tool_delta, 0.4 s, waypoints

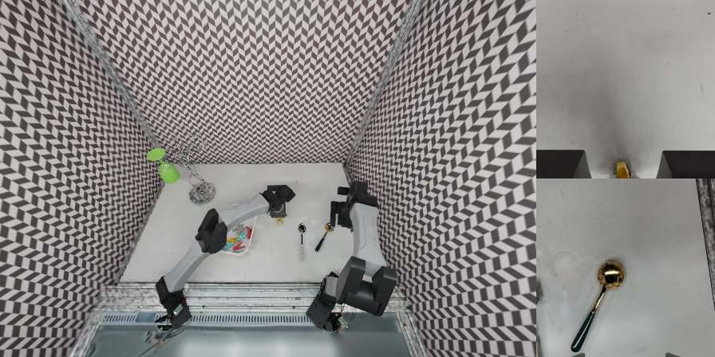R 297 744 341, 8 95 29, 98 -2 -18, 74. L 41 860 464, 13 89 45, 99 -11 -7, 14. Camera 881, -1 77 64, 100 2 0

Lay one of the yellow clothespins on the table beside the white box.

R500500500500500500500 L502501498499500500513
